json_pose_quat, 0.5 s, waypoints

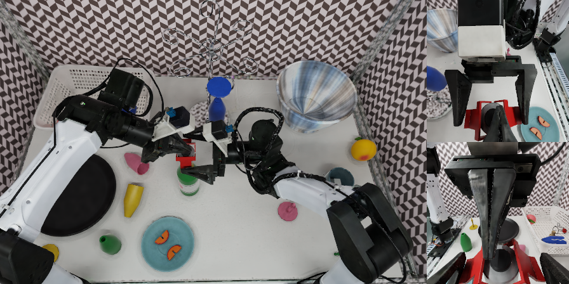R 309 40 229, 1 100 -2, 100 -1 -4, 94. L 299 43 262, -5 -82 -57, -100 3 4, 0. Camera -12 4 851, 49 -4 -87, -2 -100 3
{"right": {"position": [0.309, 0.040, 0.229], "rotation": [0.501, -0.517, -0.491, -0.490], "gripper": 0.094}, "left": {"position": [0.299, 0.043, 0.262], "rotation": [0.346, 0.624, -0.630, 0.308], "gripper": 0.000}}

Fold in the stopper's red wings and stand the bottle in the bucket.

{"right": {"position": [0.310, 0.044, 0.230], "rotation": [0.498, -0.510, -0.493, -0.499], "gripper": 0.095}, "left": {"position": [0.305, 0.047, 0.264], "rotation": [0.327, 0.628, -0.630, 0.320]}}
